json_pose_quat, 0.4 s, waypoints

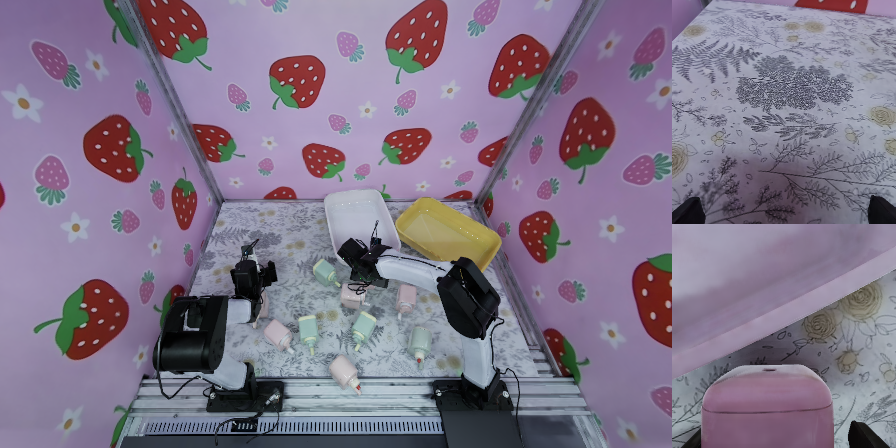R 346 -60 61, 43 -16 -89, -30 -95 3, 71. L 376 335 70, 85 17 -50, 20 -98 0, 90. Camera -115 57 889, 64 0 -77, 0 -100 -1
{"right": {"position": [0.346, -0.060, 0.061], "rotation": [0.051, 0.961, -0.141, 0.230], "gripper": 0.071}, "left": {"position": [0.376, 0.335, 0.070], "rotation": [0.049, -0.861, -0.085, -0.499], "gripper": 0.090}}

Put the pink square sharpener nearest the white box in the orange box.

{"right": {"position": [0.350, -0.056, 0.061], "rotation": [0.041, 0.962, -0.134, 0.237], "gripper": 0.044}}
